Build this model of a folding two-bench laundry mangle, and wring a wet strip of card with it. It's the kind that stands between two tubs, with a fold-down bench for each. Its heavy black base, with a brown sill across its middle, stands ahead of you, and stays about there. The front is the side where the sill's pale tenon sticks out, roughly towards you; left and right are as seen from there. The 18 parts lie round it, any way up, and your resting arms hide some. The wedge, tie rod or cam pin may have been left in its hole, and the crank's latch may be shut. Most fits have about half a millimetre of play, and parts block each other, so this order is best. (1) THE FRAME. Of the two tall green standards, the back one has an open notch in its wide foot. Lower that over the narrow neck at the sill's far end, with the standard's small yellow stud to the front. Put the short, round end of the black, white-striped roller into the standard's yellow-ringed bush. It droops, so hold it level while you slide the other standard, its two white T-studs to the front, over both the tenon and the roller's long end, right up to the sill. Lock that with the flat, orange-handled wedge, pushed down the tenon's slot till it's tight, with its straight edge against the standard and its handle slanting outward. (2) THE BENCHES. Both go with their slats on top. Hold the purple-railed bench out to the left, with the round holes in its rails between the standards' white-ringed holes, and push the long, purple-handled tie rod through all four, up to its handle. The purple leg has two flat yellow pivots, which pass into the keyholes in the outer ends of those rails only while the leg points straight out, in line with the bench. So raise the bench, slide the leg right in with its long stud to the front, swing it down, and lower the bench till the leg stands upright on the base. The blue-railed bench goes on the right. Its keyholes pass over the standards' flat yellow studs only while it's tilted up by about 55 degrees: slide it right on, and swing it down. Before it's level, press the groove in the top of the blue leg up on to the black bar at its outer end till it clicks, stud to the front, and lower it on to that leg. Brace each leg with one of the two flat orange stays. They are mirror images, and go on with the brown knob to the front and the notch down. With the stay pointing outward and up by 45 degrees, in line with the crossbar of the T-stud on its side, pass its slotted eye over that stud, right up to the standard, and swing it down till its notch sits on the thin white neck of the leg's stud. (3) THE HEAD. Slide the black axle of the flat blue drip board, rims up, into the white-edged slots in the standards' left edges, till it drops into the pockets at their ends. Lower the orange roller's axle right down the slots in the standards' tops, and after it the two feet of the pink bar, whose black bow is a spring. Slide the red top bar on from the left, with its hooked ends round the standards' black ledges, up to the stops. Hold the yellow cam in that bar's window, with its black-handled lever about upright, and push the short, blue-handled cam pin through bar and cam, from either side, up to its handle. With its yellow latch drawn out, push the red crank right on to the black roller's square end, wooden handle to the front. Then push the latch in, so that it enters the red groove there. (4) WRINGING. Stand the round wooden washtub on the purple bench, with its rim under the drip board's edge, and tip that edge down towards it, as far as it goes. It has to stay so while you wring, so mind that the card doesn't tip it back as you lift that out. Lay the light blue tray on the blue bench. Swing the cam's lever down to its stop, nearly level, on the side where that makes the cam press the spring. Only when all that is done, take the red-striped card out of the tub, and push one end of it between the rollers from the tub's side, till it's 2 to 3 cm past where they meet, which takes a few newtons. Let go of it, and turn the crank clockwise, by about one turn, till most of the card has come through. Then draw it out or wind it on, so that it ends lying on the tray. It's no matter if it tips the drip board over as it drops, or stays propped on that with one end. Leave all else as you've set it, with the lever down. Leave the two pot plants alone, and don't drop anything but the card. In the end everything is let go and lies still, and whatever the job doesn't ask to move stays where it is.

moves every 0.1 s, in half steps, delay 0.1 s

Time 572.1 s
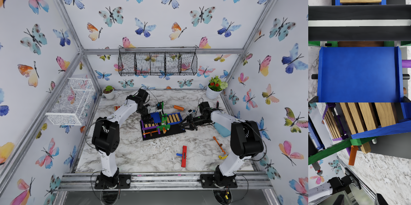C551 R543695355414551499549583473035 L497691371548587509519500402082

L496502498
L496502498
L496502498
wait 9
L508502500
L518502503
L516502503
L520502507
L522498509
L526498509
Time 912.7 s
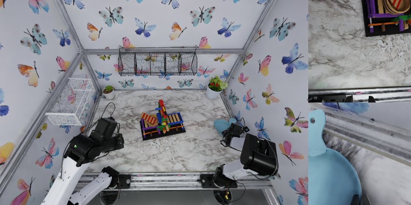C551 R639720352553568551545528415005 L458658316523586545595471507018

R500468498
R500456498
R502444500
R502442500
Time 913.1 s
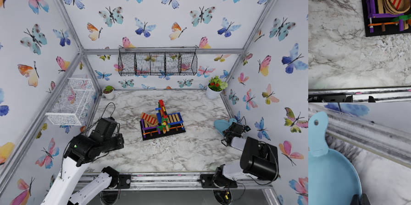C551 R638716352552569550545528415005 L458658316523586545595471507018

R500460498
R500480498
R498496496
R500496498
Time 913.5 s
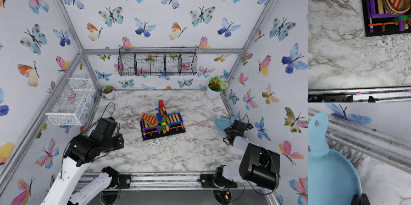C551 R638710352552569550545527415005 L458658316523586545595471507018

R502492502
R504488506
R504488506
R504488506
R504490504
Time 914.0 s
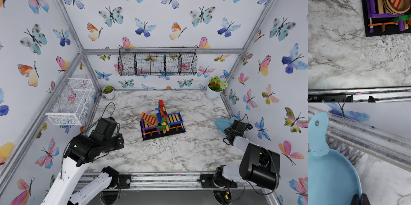C551 R638711351552570550545527415005 L458658316523586545595471507018

R502492504
R502494504
R502496504
R502496502
